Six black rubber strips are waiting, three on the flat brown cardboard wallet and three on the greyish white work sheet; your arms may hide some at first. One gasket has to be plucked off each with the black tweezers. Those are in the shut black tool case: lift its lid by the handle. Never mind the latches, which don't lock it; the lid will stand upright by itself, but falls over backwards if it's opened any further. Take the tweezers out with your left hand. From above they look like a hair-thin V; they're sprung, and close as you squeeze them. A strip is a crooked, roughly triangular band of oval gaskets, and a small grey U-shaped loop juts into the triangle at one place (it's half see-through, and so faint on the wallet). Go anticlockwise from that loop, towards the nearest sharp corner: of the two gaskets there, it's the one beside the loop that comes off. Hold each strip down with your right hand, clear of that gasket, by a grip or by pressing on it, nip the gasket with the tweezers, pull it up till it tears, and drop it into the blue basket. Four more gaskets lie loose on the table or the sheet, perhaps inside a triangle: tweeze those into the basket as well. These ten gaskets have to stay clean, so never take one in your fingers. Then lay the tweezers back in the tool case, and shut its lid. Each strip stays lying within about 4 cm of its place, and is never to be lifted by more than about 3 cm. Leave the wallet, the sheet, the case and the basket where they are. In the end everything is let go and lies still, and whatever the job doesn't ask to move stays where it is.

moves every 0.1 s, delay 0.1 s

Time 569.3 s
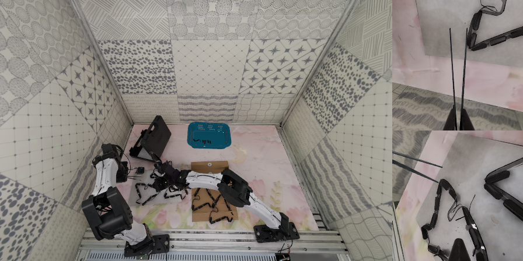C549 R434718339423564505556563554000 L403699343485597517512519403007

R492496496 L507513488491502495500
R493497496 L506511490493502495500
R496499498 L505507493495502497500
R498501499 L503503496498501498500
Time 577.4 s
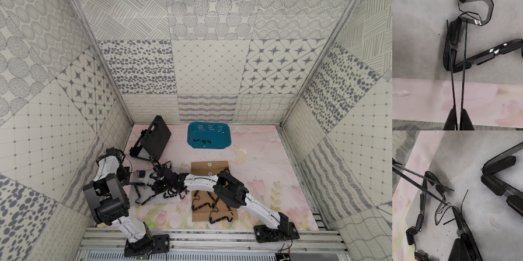C549 R431725338423564504555563555000 L403713340493600498517499401007

R503505499 L500498500
R503505499 L500498500
R503505499499500497500 L500498500
R503505499499500497500 L500498501
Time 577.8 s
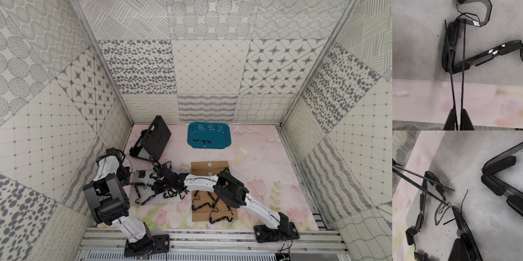C549 R431725338423564504555563555000 L403713339494600497517498401007

R503505499499500497500 L499498501
R502504499 L499498502
R502504499 L499499502
R502504499
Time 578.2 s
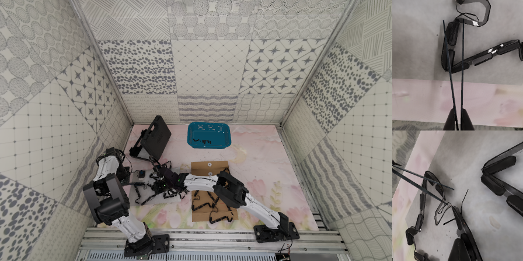C549 R431725338423564504555563555000 L403712340494600497517498401007

R502504499
R502504499
R502503499
R502504499
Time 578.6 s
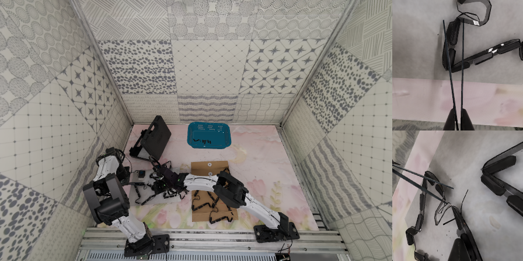C549 R431725338423564504555563555000 L403712340493600497517498401007

R502503499
R502503499
R502503499
R502503499 L498502499500497500500
R502503499 L495504497499494500500
R502503499 L494505495499493499500
R502503499 L494506495499492500500
R502503499 L497503498500494500500
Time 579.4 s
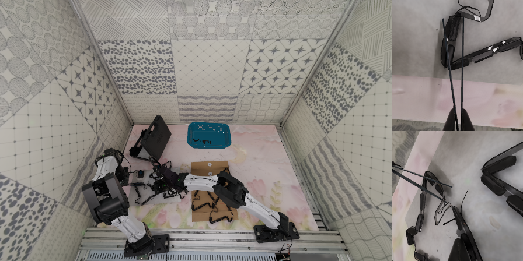C549 R431725338423564504555563555000 L401713338494600496522497403007

R502503499 L499502499500496500500
R502503500 L500502500500498500495
R502503500 L500502500500499500495
R502503499 L500502500
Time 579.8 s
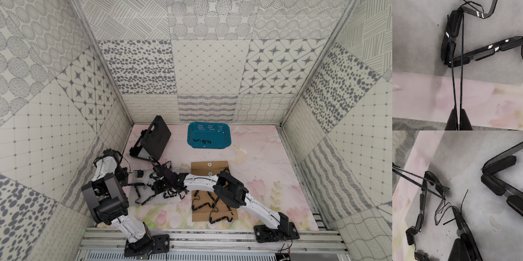C549 R431725338424564504556563555000 L400713338494600496524498403004

R502503499 L501502499
R502503499 L500493501502499502500
R502503499 L499483502505499503505
R502503499 L503476503505499503500
R501503499 L508468503505499503500
R502503499 L510466503504500502500
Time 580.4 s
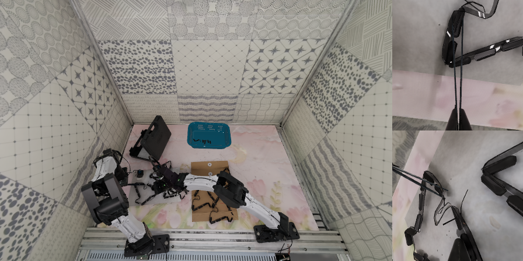C549 R431725338423564504555563555000 L401712338494600497526498403003

R502504500 L511466503503500502500
R503505500 L509473501
R503505499 L507478500
R503506499 L505481500
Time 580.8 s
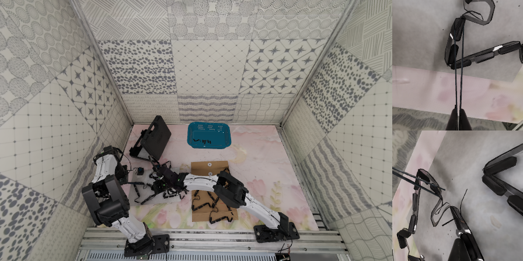C549 R431725338423564504555563555000 L402708339493600497527498404003

R503505499 L504482500503501501500
R503505500 L504482500503501501500
R503506499 L504482501503501501500
R503506499 L504484501503501501500
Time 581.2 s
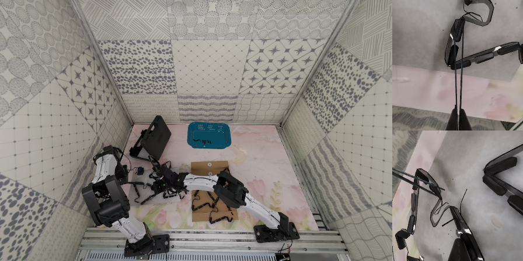C549 R430724338423564503554563555000 L403706339493600497527499404003

R504507499 L503490501
R505508500499501497500 L501495501
R505509500499501497500
R505509500499501497500
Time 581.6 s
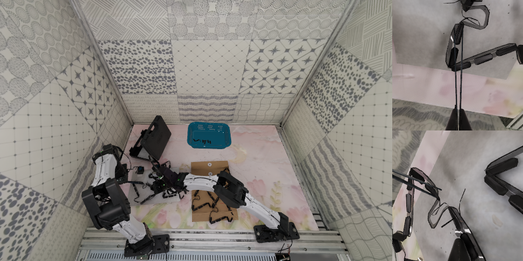C549 R430724338422563503554564556000 L403703339492600499526501403003

R505509500499501497500
R505509500499501497500
R505509500499501497500
R505509500499501497500
R505509500499501497500
R505509500499502497500
R505509500499501497500
R505509500499501497500
R507513499499501496500
R508517499498502495500
R510521498498501495500
R511524497498501494500
R512525496498501494500
R513526496498502493500
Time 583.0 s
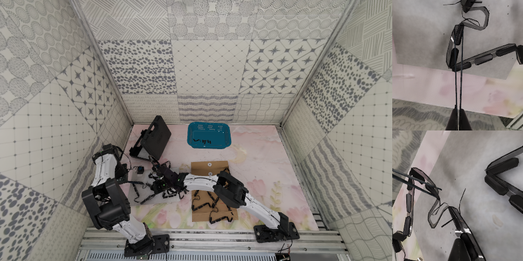C549 R430724338422562503553564556000 L403703339493600499526501403003

R513526496497502493500
R514526497497502492500
R514526497497502492500
R514525497497502492500
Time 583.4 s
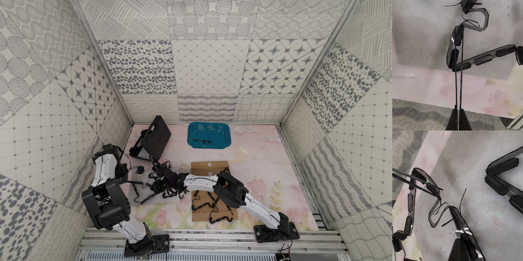C549 R430724338421561503552564556000 L403703339493600499526501403003

R514526496497502492500
R514526496497502492500
R514525496497502492500
R515525497497502491500
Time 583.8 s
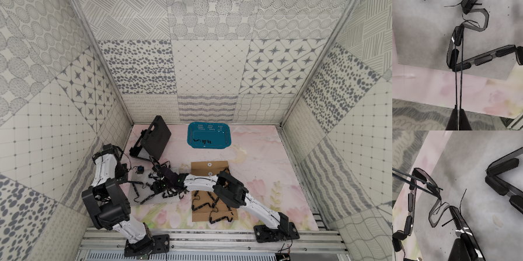C549 R430724338421561504552564557000 L403703339493600499526501403003

R515525497497502491500
R515525497497502491500
R515525496497502491500
R515525496497502491500
R515525497496502491500
R500500500500500500500
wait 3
R499486502501500502500 L500505500
R497471503502500505500 L500509500
R495475503498506503500 L500511500
R493479504495511502500 L501512498
R491483507491519501500 L501513498
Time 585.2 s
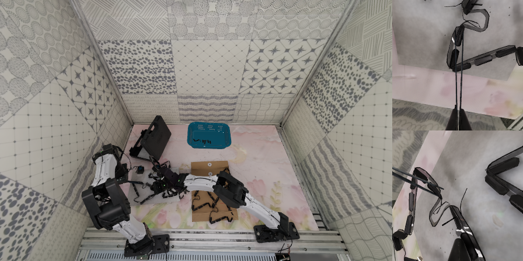C549 R430724338422562504554564554000 L404704340493600500526502403003

R488487510488526501500 L500514497
R486487510487531502500 L499514495
R486487509487533503500 L500513494497500500500
R488487507486535505500 L502513492496500499500
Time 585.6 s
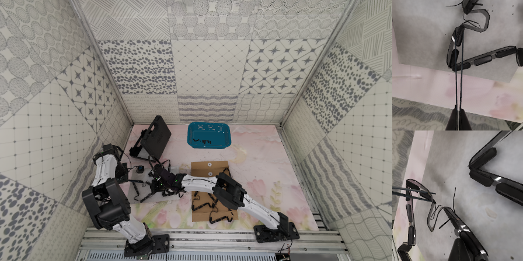C549 R428725341427567515568567531000 L403704342491600504526506404003

R489486507487535506500 L504512490495500499500
R490484506487535508500 L504512490494500498500
R490480507489535510500 L504512489494500499500
R492480507491532511500 L504512488494500498500
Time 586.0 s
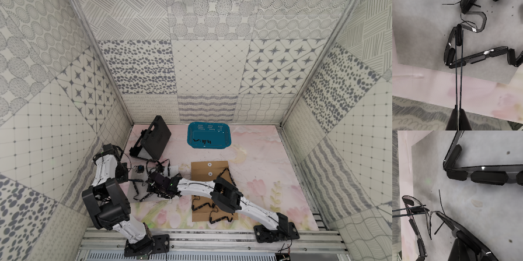C549 R428726342434570529573569500000 L402705342491600504526506404003

R493479507493528511500 L503511489494500499500
R494484506495520510500 L502508491495500499500
R494488506498513508500 L501505494496500499500
R493487506499508508500 L500505494496500500500
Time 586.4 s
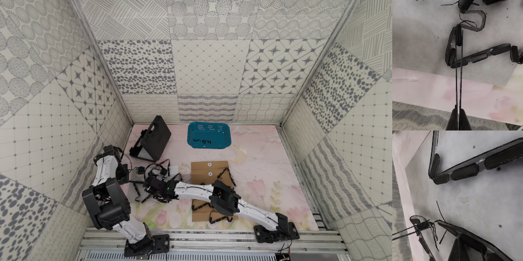C549 R428726343439570538569570481000 L403706340492600502526504404003

R493487506501505507500 L500504495497500500500
R493487506501504506500 L500503496
R493487505501503506500 L500502497
R493487505501503506500 L501501498
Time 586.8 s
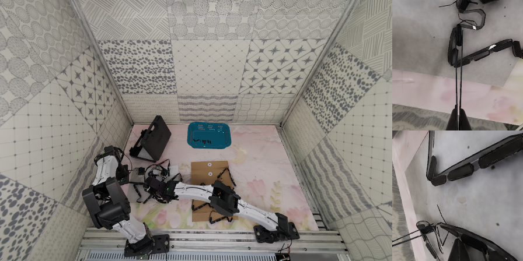C549 R428726343440570538568570479000 L403707340492600500526502403003

R493487505502502506500
R494487504502502506500
R494488504502502505500
R495488503502501505500
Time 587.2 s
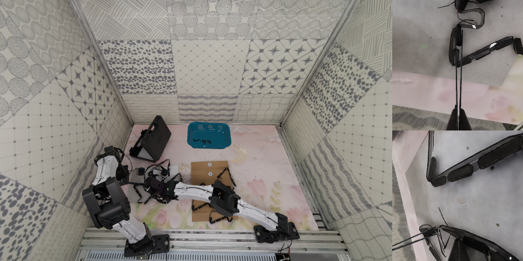C549 R428726343439569539567571478000 L403707339492600499526501403003

R495489503501501504500
R495489503501500504500
R496489501501500503500
R496489501501500503500
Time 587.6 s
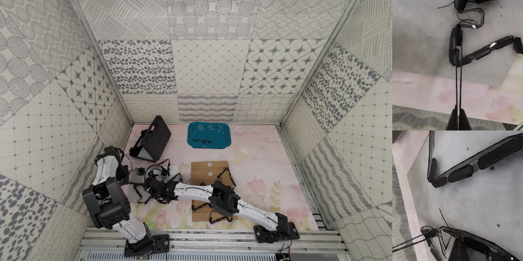C549 R428726343439568540566572478000 L403707339492600499526501404003

R496490501501500503500
R496490502501500503500
R496490501
R496490501
R496490501
R496490501
R496491501
R496491501
R497491501
R497491501
R498492501
R499494501
R499495500
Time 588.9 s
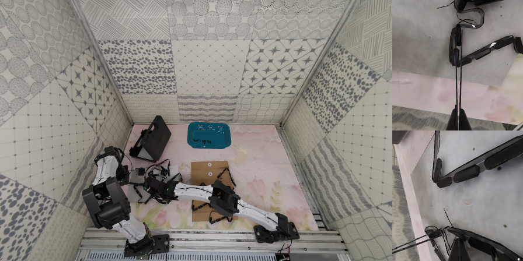C549 R427725344438567541565573478000 L403707339492600499526501403003

R499494499
R499495500
R499495500
R499495500
R499495500
R499495500
R499495500
R500496500
R501498500
hold
